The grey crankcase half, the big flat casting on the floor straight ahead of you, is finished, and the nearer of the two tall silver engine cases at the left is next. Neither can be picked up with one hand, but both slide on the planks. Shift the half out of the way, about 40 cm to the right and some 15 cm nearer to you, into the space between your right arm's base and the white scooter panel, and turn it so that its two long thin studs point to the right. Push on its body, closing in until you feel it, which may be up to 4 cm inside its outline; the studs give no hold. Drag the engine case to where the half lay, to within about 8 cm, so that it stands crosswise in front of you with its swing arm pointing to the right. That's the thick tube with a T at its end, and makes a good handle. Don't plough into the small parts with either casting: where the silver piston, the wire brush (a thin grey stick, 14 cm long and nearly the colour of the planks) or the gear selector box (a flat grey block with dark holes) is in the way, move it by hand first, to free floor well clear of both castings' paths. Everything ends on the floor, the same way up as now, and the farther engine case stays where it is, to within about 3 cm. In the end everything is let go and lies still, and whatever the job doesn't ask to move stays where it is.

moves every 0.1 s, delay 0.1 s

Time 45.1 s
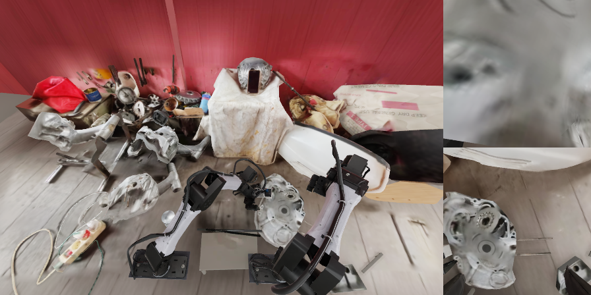C548 R598657339524589539586500448091 L549728360566573483474501404092

L533480487497475499500
L534479492498475499500
L532478497499475498500
L529478501501477498500
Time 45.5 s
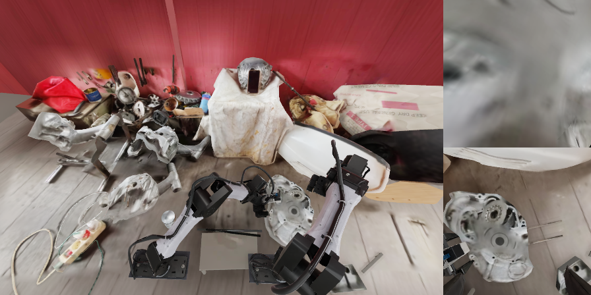C548 R598657339524589539586500448091 L559729352567574494495497400092

L527478505502479497500
L520479509502484497500
L520478512503485496500
L520479513504487496500
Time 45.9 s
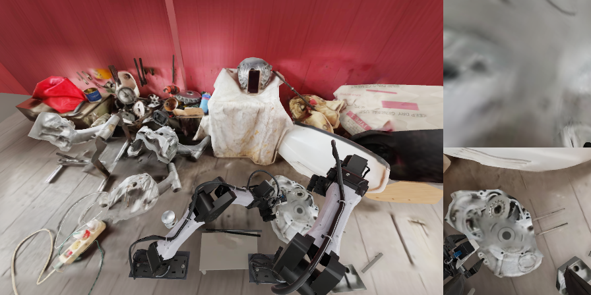C548 R598657339524589539586500448091 L564728349565576502509495401092

L521480514504487495500
L521481514504487495500
L517483513504489496500
L516484514504489496500
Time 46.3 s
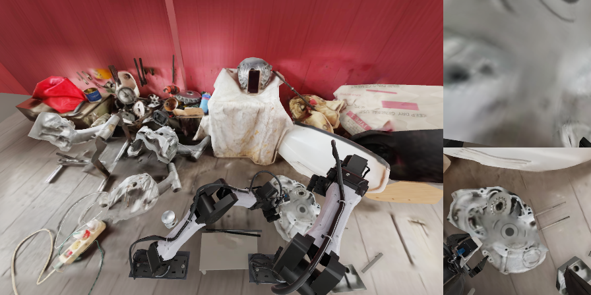C548 R598657339524589539586500448091 L567727349565576507516495401092

L516485514504488496500
L515486514504489496500
L512487513504490497500
L510487513504492497500
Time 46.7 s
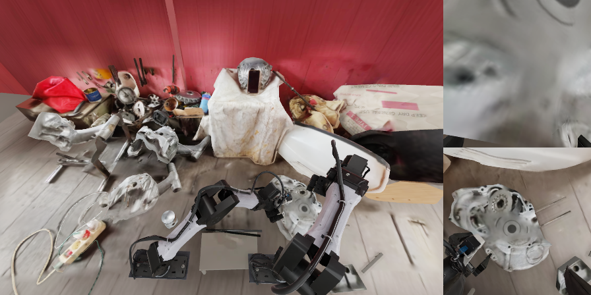C548 R598657339524589539586500448091 L570726349565575510520495402092

L508487513504493497500
L508488513504494497500
L508488513504494497500
L508488513504494497500
L507488513504494497500
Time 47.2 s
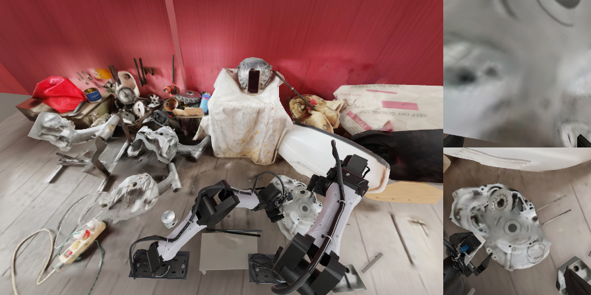C548 R598657339524589539586500448091 L570726349565575510521495402092

L507488513504494497500
L506489512504494497500
L506489512504494497500
L505489512504495497500
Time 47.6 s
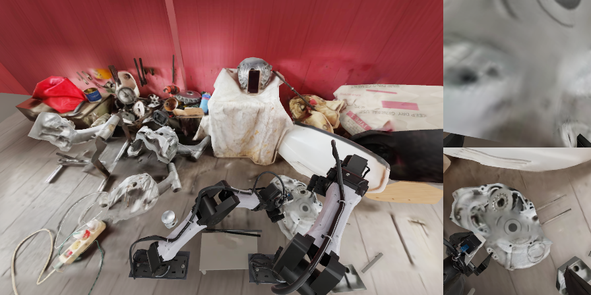C548 R598657339524589539586500448091 L570726349565575511522495403092

L497490506502497500500
L488492501500499502500
L471479502500496505500
L454466504501493509500
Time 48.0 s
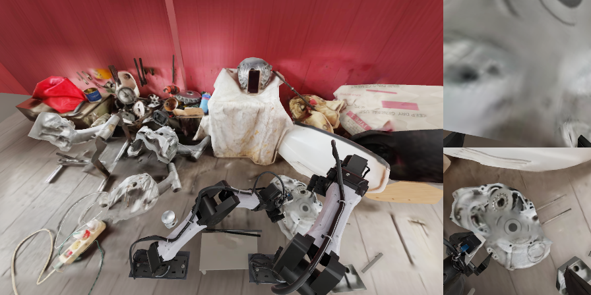C548 R598657339524589539586500448091 L569727348563577511523495403092

L439450513503489509500
L432440525506487508500
L421451533506485510500
L414467535506485512500
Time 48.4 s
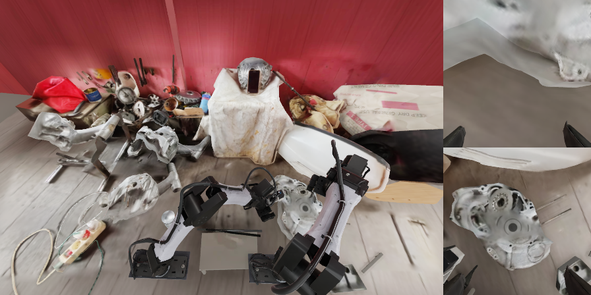C548 R598657339524589539586500448091 L554718346554583511529494404092

L411479532505486513500
L409483529505488514500
L410481529505488514500
L411479528506489514500
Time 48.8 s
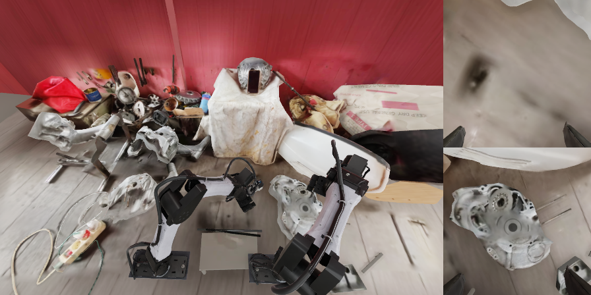C548 R598657339524589539586500448091 L525711356537591519545500411092

L411479527506489514500
L410481526505490515500
L409482525505490515500
L408483523505490516500
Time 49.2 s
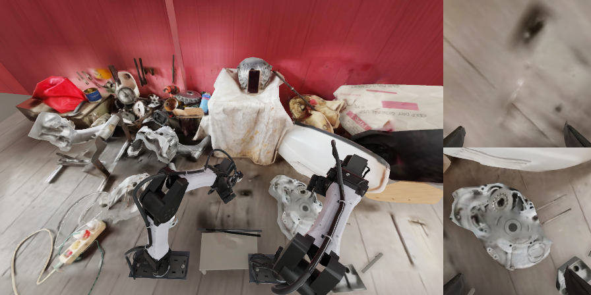C548 R598657339524589539586500448091 L499706364522595524556508417092

L408483521504491516500
L408482520504491517500
L407484519503491517500
L408484518504491517500
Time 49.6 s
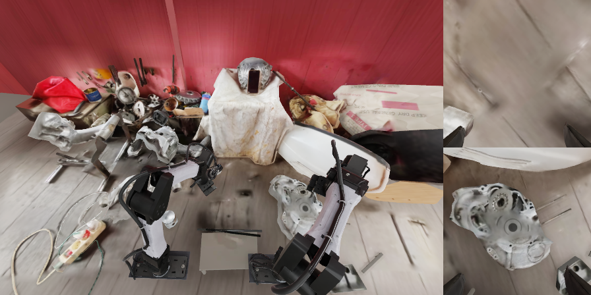C548 R598657339524589539586500448091 L471703372505597526564517425092

L413485517504492517500
L417486515504492516500
L424490510504493515500
L428496507503493515500
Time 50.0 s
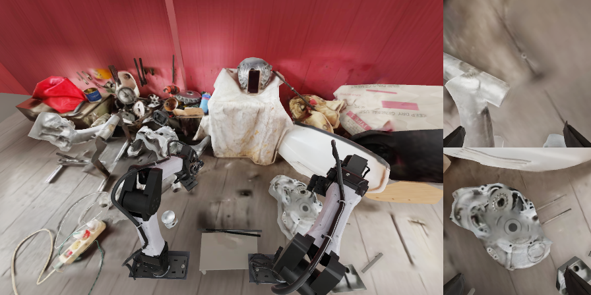C548 R598657339524589539586500448091 L446701377489596526569526433092

L434502503502494514500
L437508497499494514500
L450512491497495512500
L462513487496496510500
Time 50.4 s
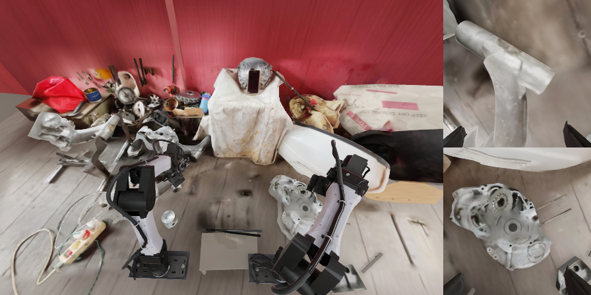C548 R598657339524589539586500448091 L430700381478593530571536439092

L476509487496498507500
L483507488496499505500
L486506488497499504500
L487505488497498504500
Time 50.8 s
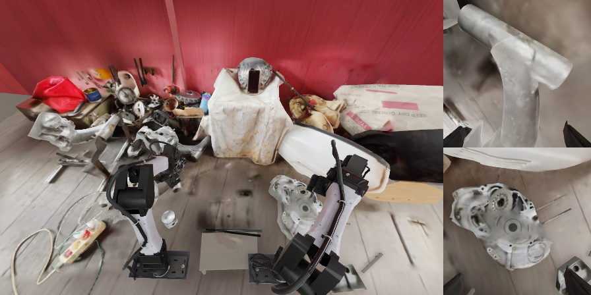C548 R598657339524589539586500448091 L423702381473592529570539440092

L488505488497498503500
L488505488497498503500
L488505488497498503500
L488505488497498503500
L489505488497498503500
L488505488497498503500
L491504490498498503500
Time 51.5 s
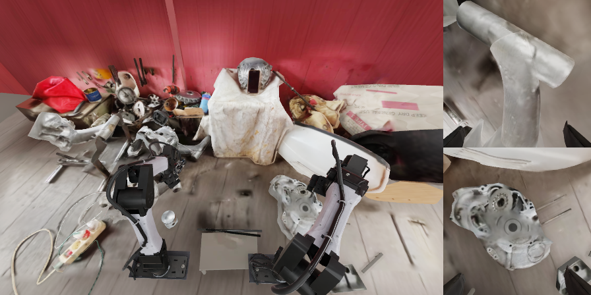C548 R598657339524589539586500448091 L422702380472592528569540440092

L492503492498499502500
L493503492498499502500
L493503493
L494503493
L494503493
L493503493
L494503493
L494503493
L493503493
L493503493
L494503493
L494503493
L494503493
L493503493
L491509491497499502500
L489515490495499501500
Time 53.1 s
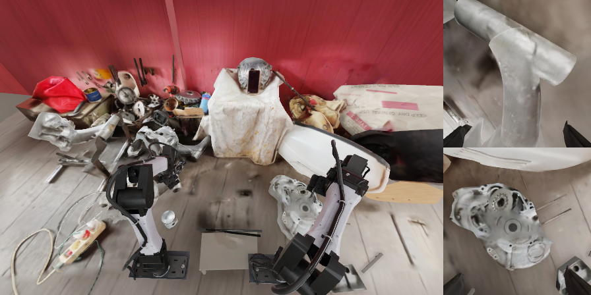C548 R598657339524589539586500448091 L421703380471592527569540440092

L485527491494499501500
L483535492495500500500
L484538495496500500500
L486538497496501500500
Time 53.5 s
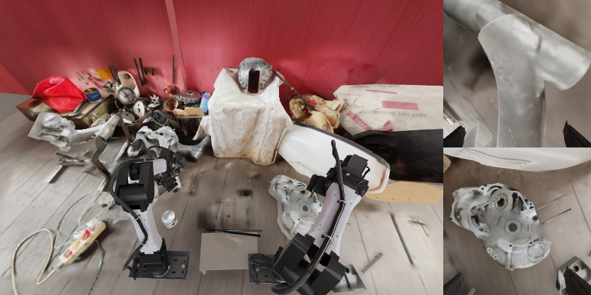C548 R598657339524589539586500448091 L417711379470592524570538440092

L489531499497501499494
L491525498497501499494
L493517499
L496512501
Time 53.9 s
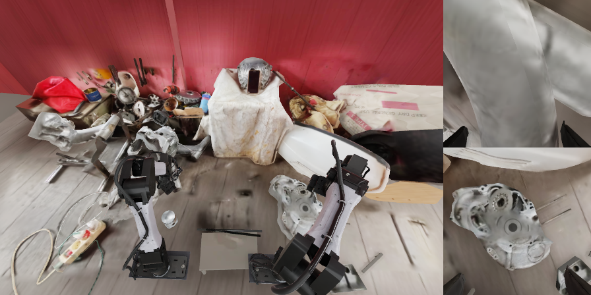C548 R598657339524589539586500448091 L413721379470593521570537438087

L498507501
L498503502
L498500502501500499460
L498500502501500499460
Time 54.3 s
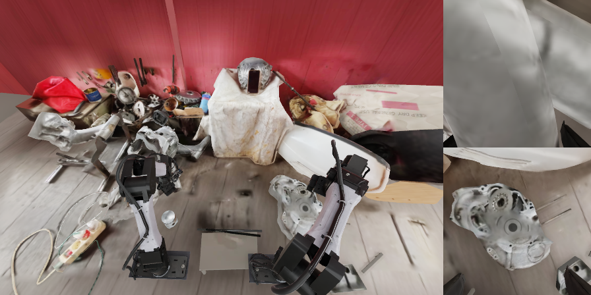C548 R598657339524589539586500448091 L413723379470593520569536437076

L499500502501500499460
L498499503502500499460
L498499503502500500460
L498499502501500500460
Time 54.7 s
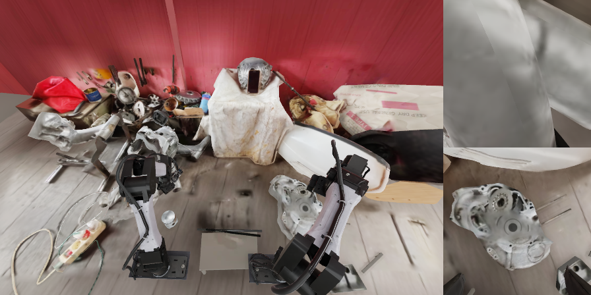C548 R598657339524589539586500448091 L413723379470593520569536437058

L498499502
L498499502
L498499502
L498499503
L498499502
L498499503
L498499503
L498499503
L506486511501502500490
L514472520500503500490
L521462533501506500490
L529452545505511500490
L539455547508516500490
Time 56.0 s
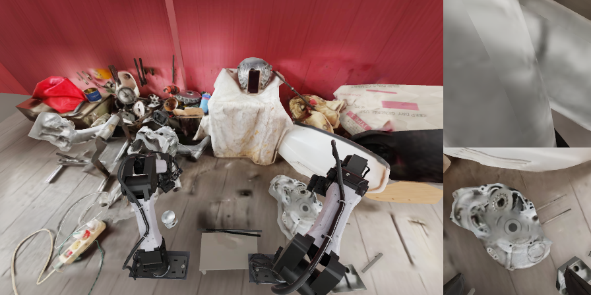C548 R598657339524589539586500448091 L413723379470594514570532436058

L546459548510520500490
L551460545511524501490
L553460542511526501490
L557460540511529501490
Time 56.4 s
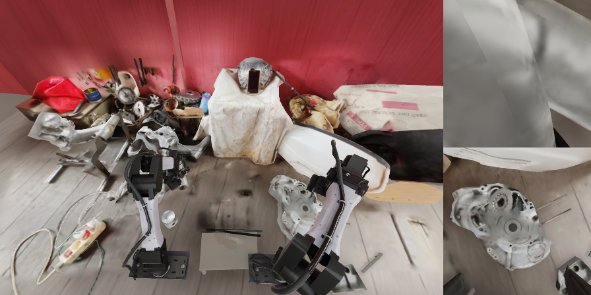C548 R598657339524589539586500448091 L424722383473595513566528430058

L561460539511531500490
L566459536511532500490
L570459534511533500490
L574458531511532500490
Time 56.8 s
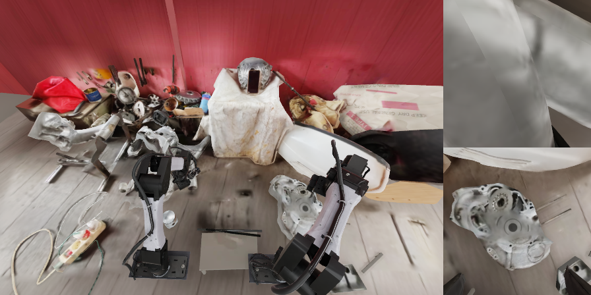C548 R598657339524589539586500448091 L438722385476596517554528420059

L576458528511532499490
L577458526511530499490
L577457524511529499490
L577457524511526499490
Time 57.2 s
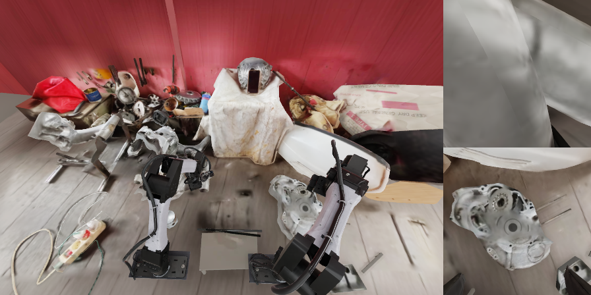C548 R598657339524589539586500448091 L456723385481596521538527411059

L577457523511524499490
L578456522512521498490
L578456520512518498490
L579456518512514497490
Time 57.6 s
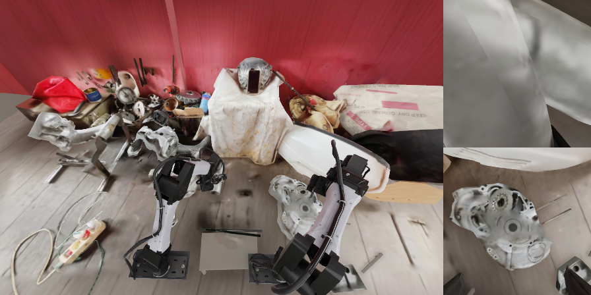C548 R598657339524589539586500448091 L473723384484596523525526407059

L579455517512510497490
L578455516513508496490
L578455514513507496490
L576455513513506495490
